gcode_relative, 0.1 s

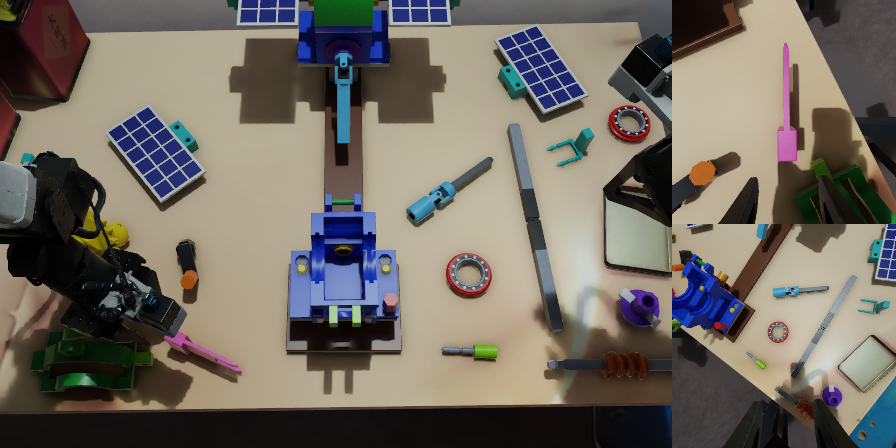R 301 -280 306, 29 38 -88, 57 -81 -16, 36. L 239 225 69, -22 -45 -87, -91 42 1, 44. Camera 12 -7 856, 41 0 -91, -1 -100 -1

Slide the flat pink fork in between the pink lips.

T1 G91 G1 X0.0 Y0.0 Z0.0 A0.0 B0.0 C0.0 S35.8
T2 G91 G1 X-0.8 Y-1.7 Z-4.0 A0.0 B0.2 C0.0 S44.2
